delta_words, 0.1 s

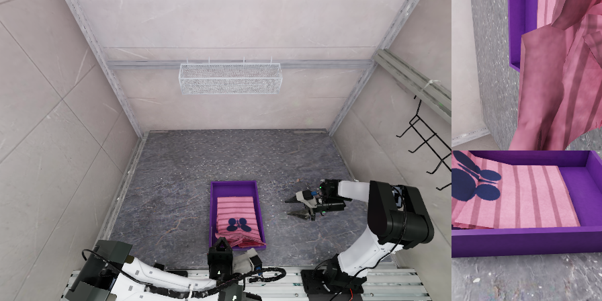R 257 721 296, -94 33 4, 4 -1 100, 47. L -12 627 149, 3 49 87, 0 87 -49, 10. Camera 801, 0 77 64, 100 0 0

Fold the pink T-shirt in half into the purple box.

R right 0 tipaway 0 open 1 L left 11 up 27 near 16 tipnear 11 cw 1 tipleft 5 close 10
